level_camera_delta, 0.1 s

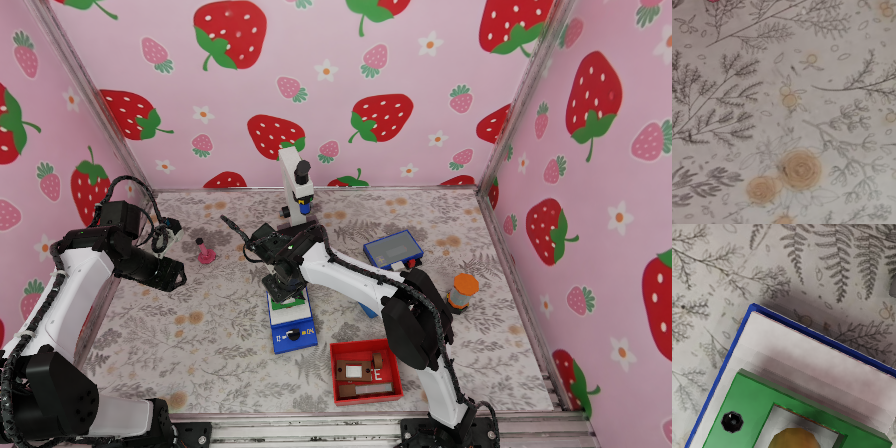R -129 765 439, -22 94 27, 78 0 63, 19. L -388 706 437, 12 94 32, 94 0 -33, 68. Camera 884, 0 77 64, 100 1 0

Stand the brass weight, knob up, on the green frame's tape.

R501507500500500499481 L500500500500500500501
